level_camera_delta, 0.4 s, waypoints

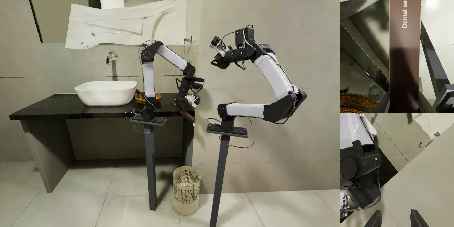R 234 73 919, -48 21 85, 60 -63 49, 37. L 58 372 1008, -21 97 12, -34 4 -94, 30. Camera 431, 0 38 93, 100 0 0

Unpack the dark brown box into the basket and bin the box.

R500500500500500500501 L562626471507488547470
